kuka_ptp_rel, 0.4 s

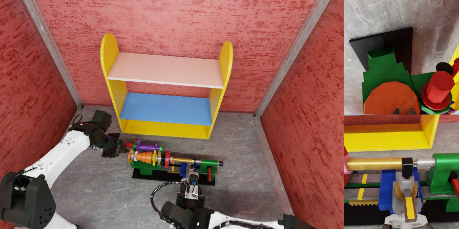R joints 73 73 35 -23 64 59, 217 -119 148, 92 -8 -38, -8 -100 1, 34. L joints -10 93 76 -55 24 -97, 341 176 161, 21 -44 -87, 96 -6 26, 9. Camera -60 -33 882, 66 0 -75, 4 -100 3

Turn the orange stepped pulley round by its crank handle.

R: GRIP(34.1)
L: PTP_REL {A1 -0.30, A2 -1.91, A3 -2.22, A4 0.47, A5 -0.09, A6 -0.31}
L: GRIP(0.0)
